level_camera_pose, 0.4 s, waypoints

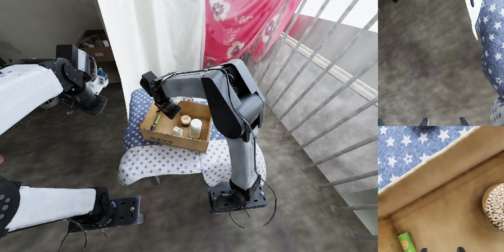R -63 489 445, 8 89 46, 73 26 -63, 26. L -341 387 358, -32 86 40, 91 40 -13, 27. Camera 580, 3 80 59, 100 -4 0
R484622361508589546573526437026 L415597340468586540591540487027

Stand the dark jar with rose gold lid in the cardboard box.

R495620358535588533563504422026 L415597339468586539591540487027
